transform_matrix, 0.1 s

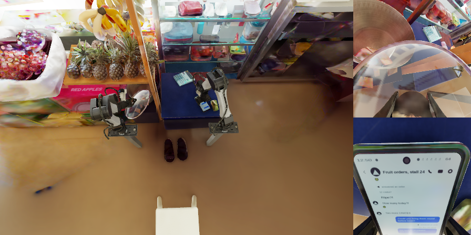R 286 -261 108, -7 -5 -100, 41 -91 1, 79. L 243 304 283, 59 -57 -57, -19 -78 59, 40. Camera -338 -14 1498, 33 -1 -94, -3 -100 0
right matrix: 0.910 0.407 -0.074 0.286 0.404 -0.913 -0.048 -0.261 -0.087 0.013 -0.996 0.108; gripper: 0.079
left matrix: 0.783 -0.185 0.594 0.243 0.247 -0.783 -0.570 0.304 0.571 0.593 -0.567 0.283; gripper: 0.040

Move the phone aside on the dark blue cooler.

right matrix: 0.926 0.377 -0.017 0.288 0.376 -0.926 -0.017 -0.244 -0.022 0.010 -1.000 0.097; gripper: 0.069
left matrix: 0.782 -0.188 0.594 0.243 0.247 -0.783 -0.572 0.305 0.572 0.594 -0.566 0.283; gripper: 0.000
